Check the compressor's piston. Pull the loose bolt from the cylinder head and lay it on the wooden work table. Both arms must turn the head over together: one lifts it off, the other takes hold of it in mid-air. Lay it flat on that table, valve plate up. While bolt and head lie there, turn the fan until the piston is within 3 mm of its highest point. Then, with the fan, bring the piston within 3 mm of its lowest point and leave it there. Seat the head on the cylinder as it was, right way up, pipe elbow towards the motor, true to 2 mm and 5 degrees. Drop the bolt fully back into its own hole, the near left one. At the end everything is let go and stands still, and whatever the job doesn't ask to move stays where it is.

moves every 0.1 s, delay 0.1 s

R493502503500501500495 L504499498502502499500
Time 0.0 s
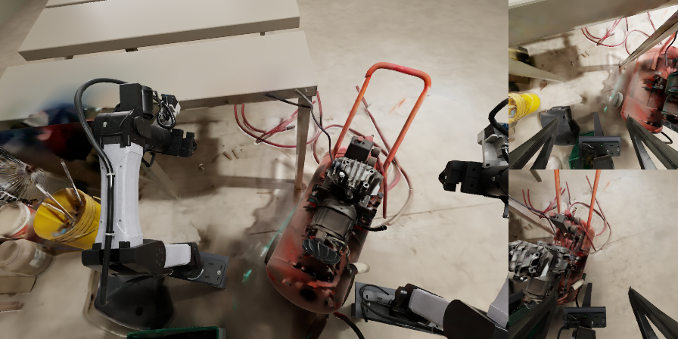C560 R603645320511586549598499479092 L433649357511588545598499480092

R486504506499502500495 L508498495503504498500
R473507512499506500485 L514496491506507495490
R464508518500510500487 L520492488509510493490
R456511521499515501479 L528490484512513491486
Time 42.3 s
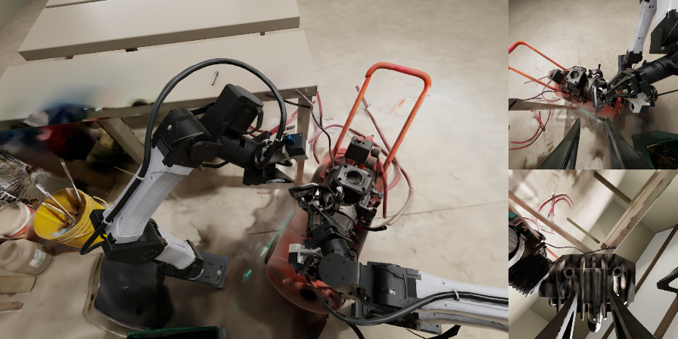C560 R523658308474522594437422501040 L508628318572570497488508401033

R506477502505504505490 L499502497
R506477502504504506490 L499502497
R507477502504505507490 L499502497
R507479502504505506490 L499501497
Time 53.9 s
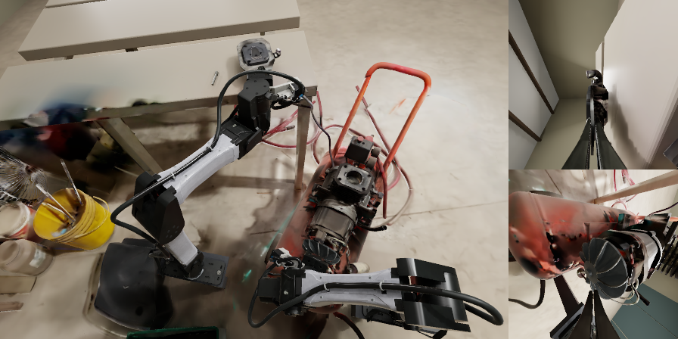C560 R523706285529578555536438569000 L493625404506502600499600498004

L498511498
L498516498
L498518498
L498517498
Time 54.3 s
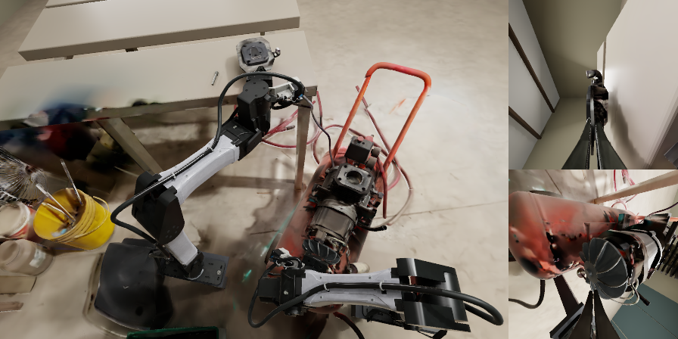C560 R523706285529578555536438569000 L493627404505501600500600499004

L499516497499500501497
L499515497
L499516497
L499517497
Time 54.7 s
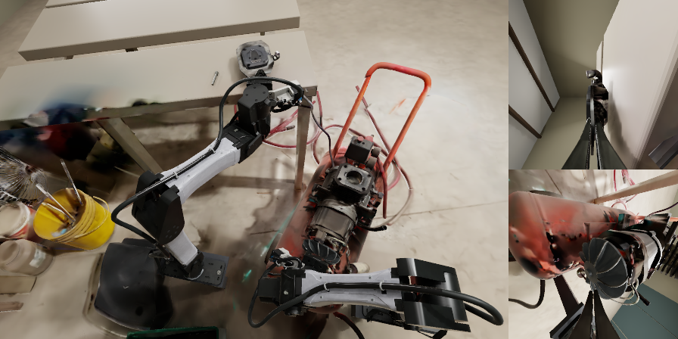C560 R523706285529578555536438569000 L492629404505500600501600500004

L499517497
L500517497
L500519497498501501497
L500521498
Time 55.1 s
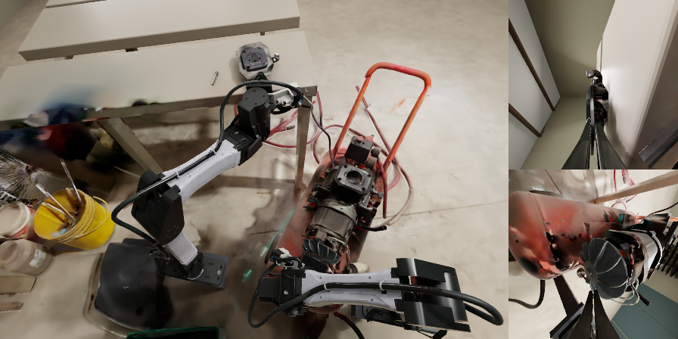C560 R523706285529578555536438569000 L492630404505498600501600502004

L500524498497501502497
L501527499496501502497
L501529499496501503497
L501532499495501503497
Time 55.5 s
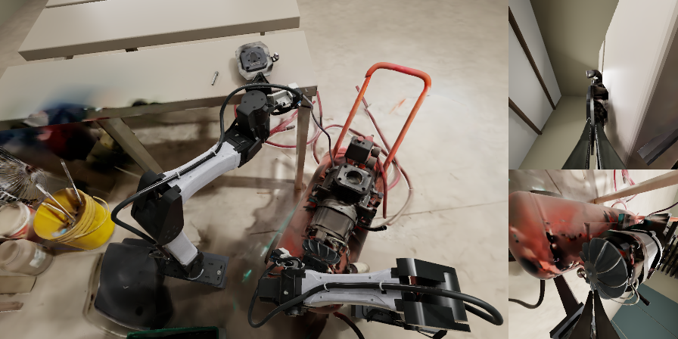C560 R523706285529578555536438569000 L492630403505495600504600505004

L501532500494501504497
L500500500500500500497
hold
hold
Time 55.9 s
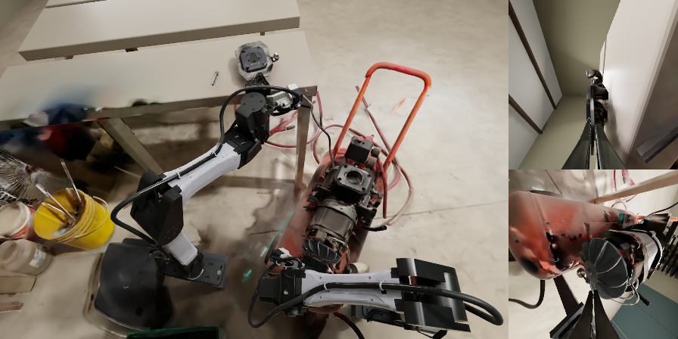C560 R523706285529578555536438569000 L491630403505494600504600506004

hold
hold
hold
L501501500500501500521
L501501500500501500521
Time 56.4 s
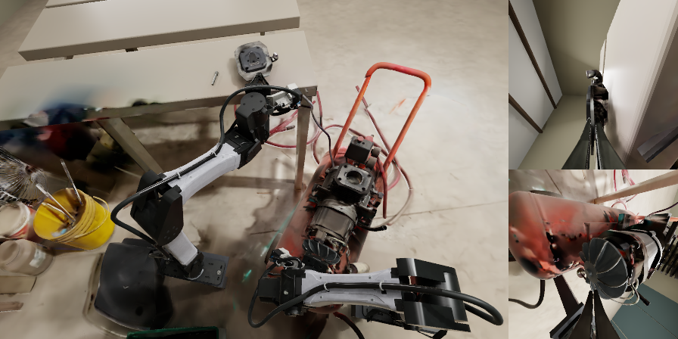C560 R523706285529578555536438569000 L491629403504493600505600507010

L502504500499501501514
L503512502497500502500
L504513503497500502500
L504513503497500502500
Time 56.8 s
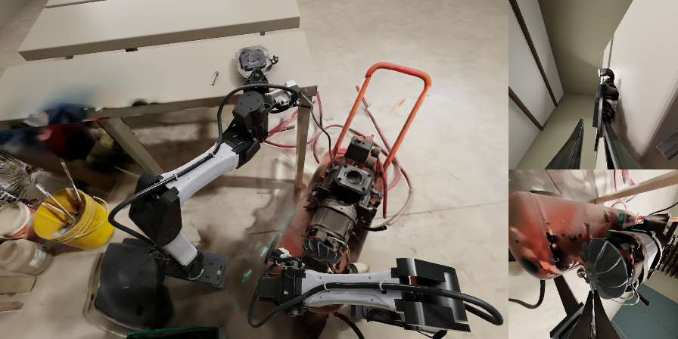C560 R523706285529578555536438569000 L490626402504491600506599509024

R502499503501500500500 L503513496497501502500
R504498506502500499500 L503513489497501502500
R507497510503500498500 L501514479497500502500
R508497513503500498500 L500515470497500502500
R510496514504499497500 L501513470
R511496514504499497500 L500513476
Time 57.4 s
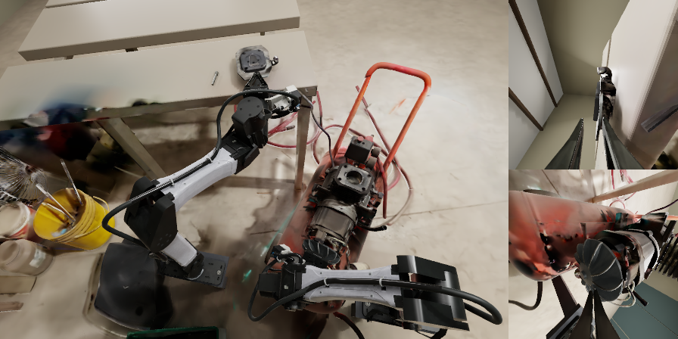C560 R524705288531577556536436568000 L490626397504492600506599508024

R511496513504498497500 L500518487497499503500
R512496513504498497500 L501524494496499504500
R513496513504498497500 L503525497496500505500
R515495516505499496500 L503524498496500505500
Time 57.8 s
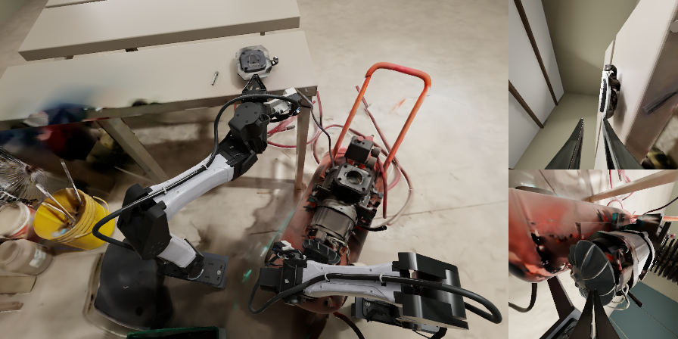C560 R525705290532576556534435568000 L489624393504490599508599510024

R514495515506499496500 L504522498496500504500
R514495515507500496500 L504522498496500504500
R514495515508500496500 L503518498497500503500
R514495515508500496500 L502512500498500502500
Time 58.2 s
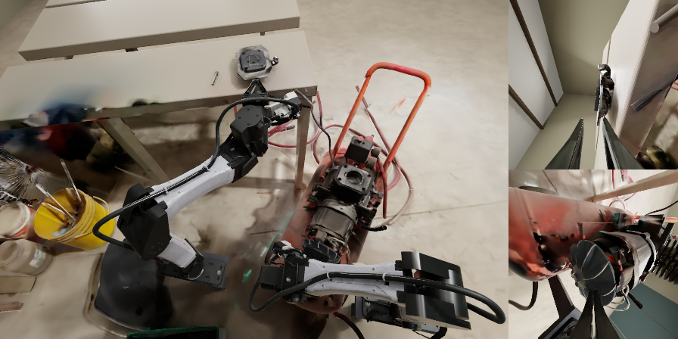C560 R525705290531578555534437570000 L490628392504492600506600508024

R514495515508500496500 L501506500
R514495515508500496500 L501503501
R514495515508500496500 L501503500
R514495515508500496500 L501503500
R514495515508500496500 L501502501
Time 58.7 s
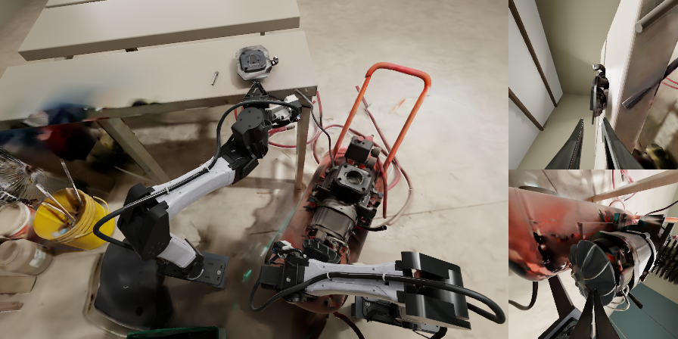C560 R525705290531578555534437570000 L490630392504493600505600506024

R514495515508500496500
R514495515508500496500
R523496508506500495500
R533497501505500495500
R537502498505500495500
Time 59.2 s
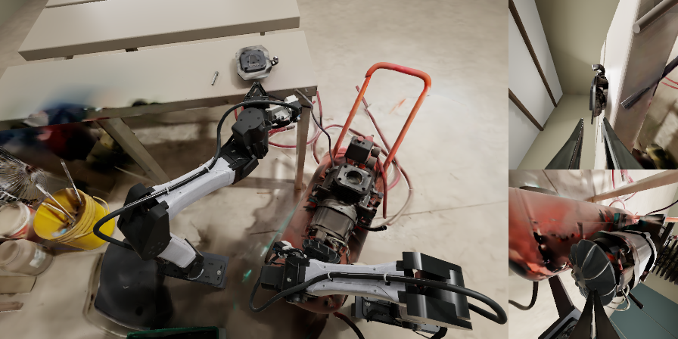C560 R526705289531578554534437570000 L490630392504493600505600506024

R536507498505500495500
R531511501507500496500
R528514502508500497500
R524516505508500498500
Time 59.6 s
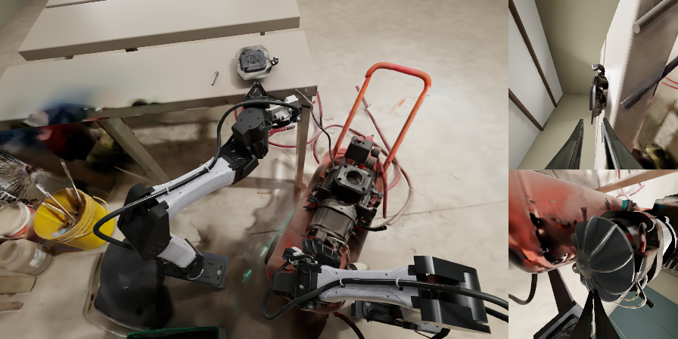C560 R533709285531579552534439572000 L490630392504493600505600506024

R520517507509500498500
R516517510509500498500
R513519512510500497500
R508520515510500495500
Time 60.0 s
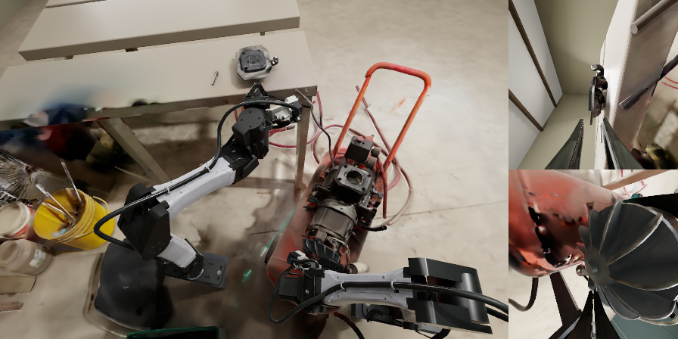C560 R535717284529580553536440571000 L490630392504494600504600506024

R506519518511500495500
R503514520511500495500
R503509521510500496500
R504506522510500495500
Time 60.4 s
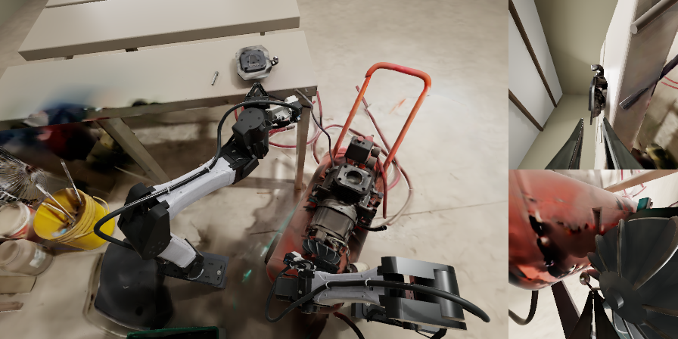C560 R532724286529578555536438570000 L490630392504494600504600506024

R507501520509500495500
R507499520509499494500
R507498520509499494500
R506498522510499495500
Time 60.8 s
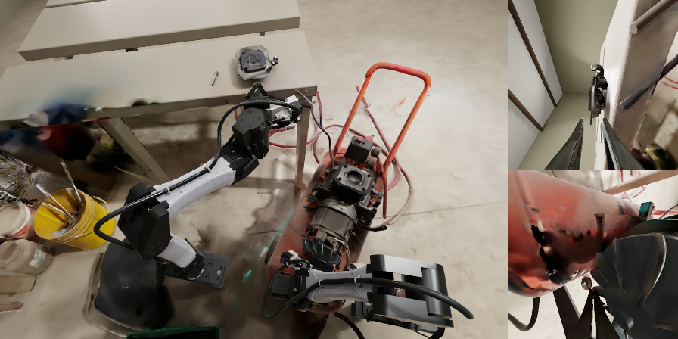C560 R530726287529578555536438570000 L490630392504494600504600506024

R505497522510500495500
R505497523510500495500
R505496523510500494500
R508495522510499495500
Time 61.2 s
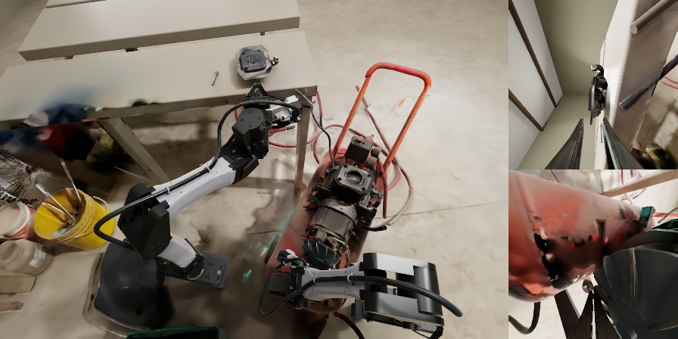C560 R527727289529578555536438569000 L490630392504494600504600506024

R510494520510499495500
R512494519510499495500
R512494519511500495500
R512494519511500495500
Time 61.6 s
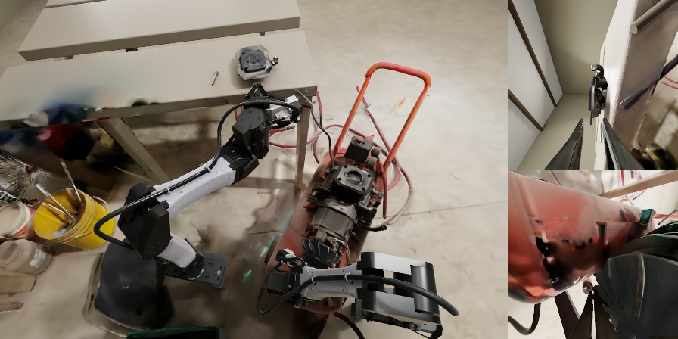C560 R527727289529578555536438570000 L490630392504494600504600506024

R512494519511500495500
R512494519511500495500
R512494519510500495500
R506493524511500494500
R501493529512500494500
R496489533512500494500
R495485534513500493500
R496479535513499493500
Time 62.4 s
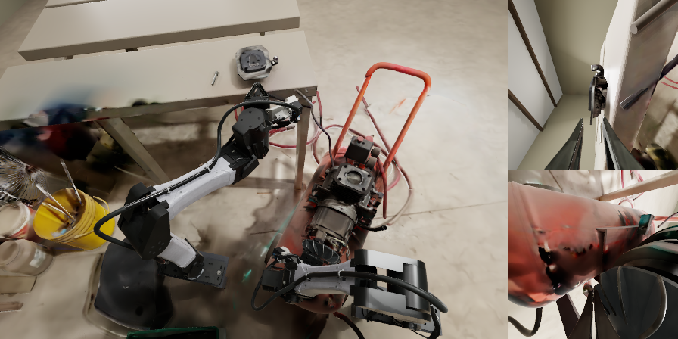C560 R523727291531578554536438570000 L490630392504494600504600506024

R495474536514499494500
R497468535514499494500
R499464534515498493500
R504462531515498493500
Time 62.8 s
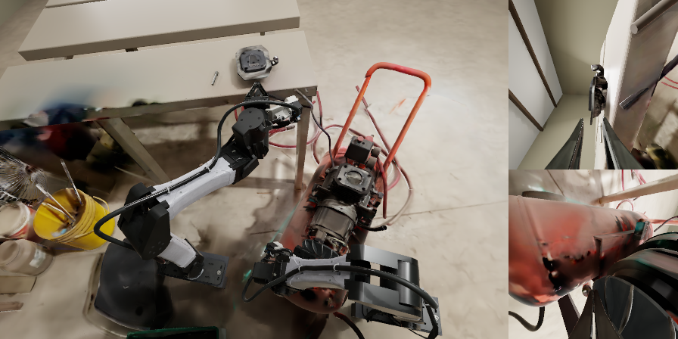C560 R518724294531579553536439570000 L490630392504494600504600506024

R508461529514498493500
R510468527514498494500
R512473527514499495500
R513477526514499495500
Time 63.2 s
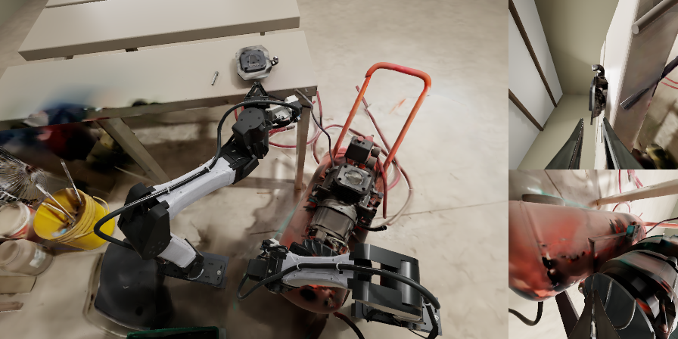C560 R517719295533578553534438570000 L490630392504494600505600506024

R513477526514499495500
R513478526514499495500
R513478526514499495500
R513478526514499495500
R513478526514499495500
R515469524513499495500
R517460522513499495500
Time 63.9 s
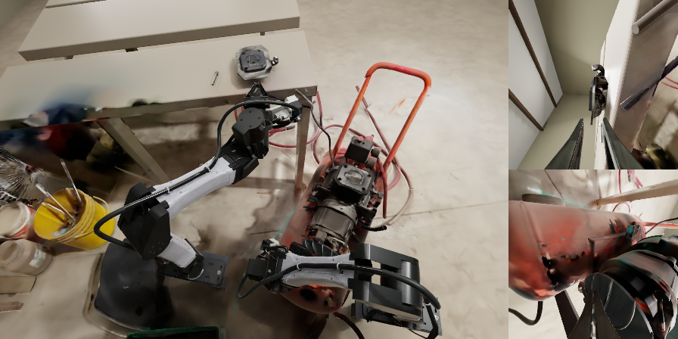C560 R517718295533578553534438571000 L490630392504494600505600506024

R522455518512499495500
R526457514511499495500
R530463510511499495500
R532469507511499495500
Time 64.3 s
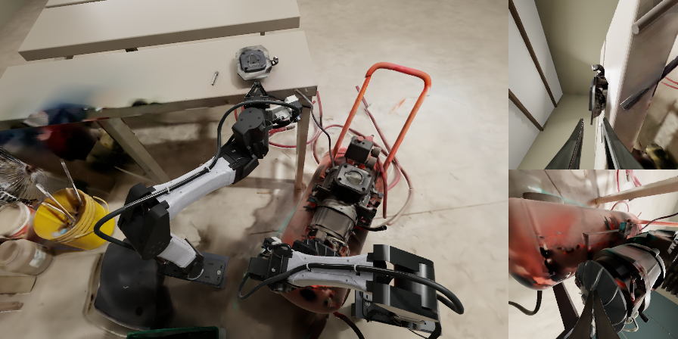C560 R519710294533579552534439572000 L490630392504494600505600506024

R535476504511499495500
R536481502510499496500
R537487500510500496500
R537492499509500497500
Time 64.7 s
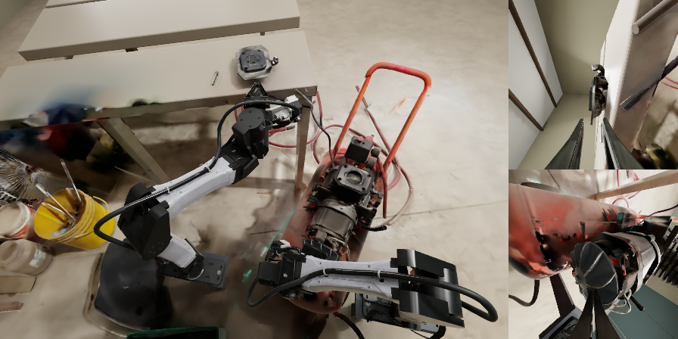C560 R526706289532579552533439572000 L490630392504494600505600506024

R535499499509500497500
R533504500509500498500
R529510501509500498500
R527514502509500498500
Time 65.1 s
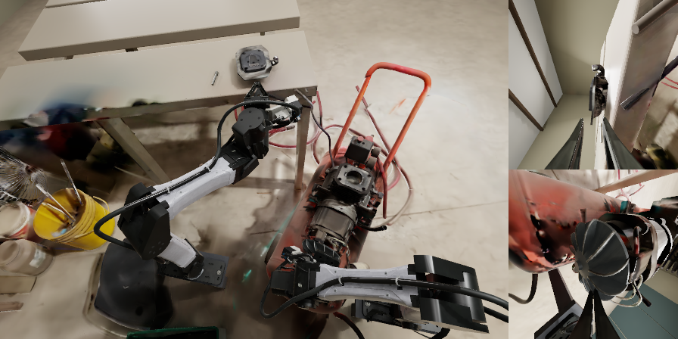C560 R532708286531579552534439572000 L490630392504494600505600506024

R523518505509500497500
R519519507509500497500
R515519510509500497500
R512517513509500496500
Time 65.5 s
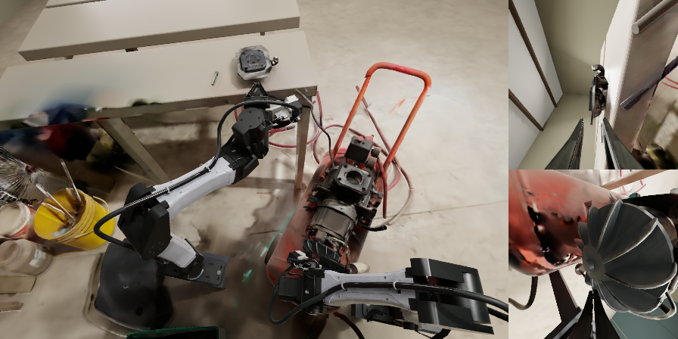C560 R535716284530579553536439571000 L490630392504494600505600506024

R510514514509499496500
R511506513509499496500
R511504514509499495500
R510503515509499495500
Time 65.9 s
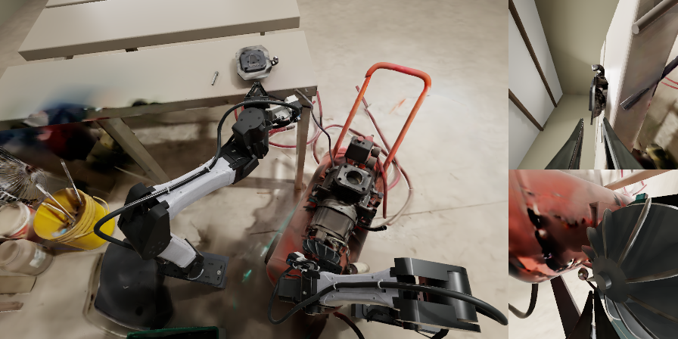C560 R534720285529579554536439571000 L490630392504494600505600506024

R509504516509499495500
R509503516509499495500
R508503517509499496500
R508502517509499495500
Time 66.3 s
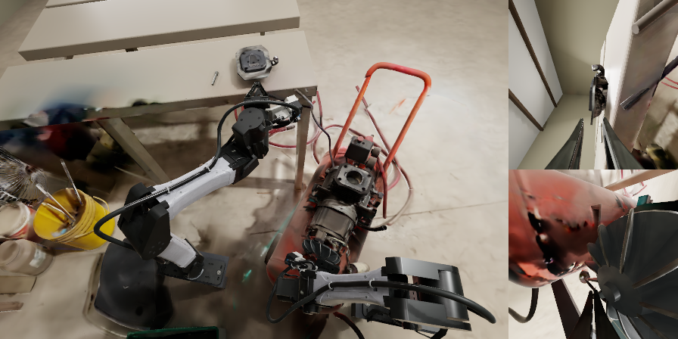C560 R533723286529579554536438570000 L490630392504494600505600506024

R510500516509499495500
R512497515509499495500
R512496515508499495500
R513496515508499494500
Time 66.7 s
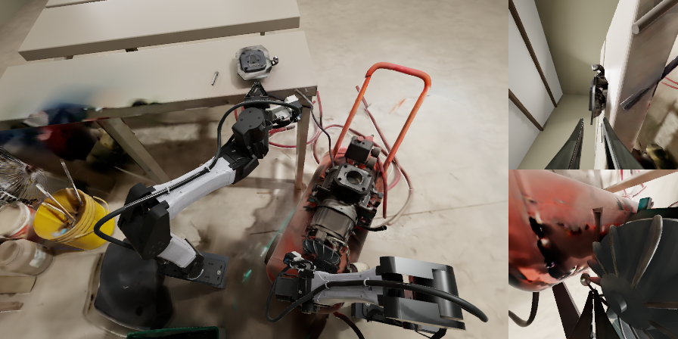C560 R532724286529579555536438570000 L490630392504494600505600506024

R513496515508499495500
R512496515508499495500
R513496515509500495500
R513496515509500495500
R513496514509500495500
R511496511508499495500 L500500505
R508497507507500496500 L501499511
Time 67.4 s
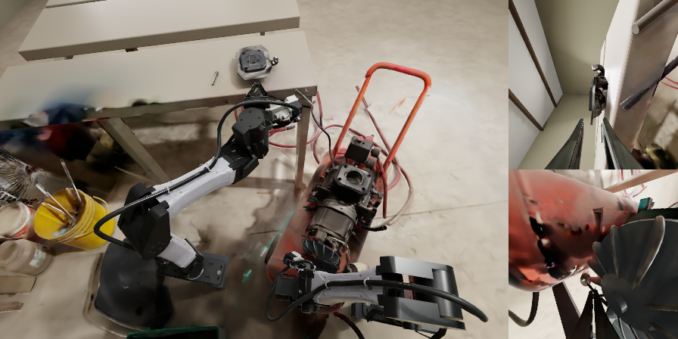C560 R532724286529579554536438570000 L490630392504493600505600506024

R505498501506500497500 L502499516
R503498496505500498500 L501499520
R500499492503500499500 L501500521
R496500488501500501500 L502500521
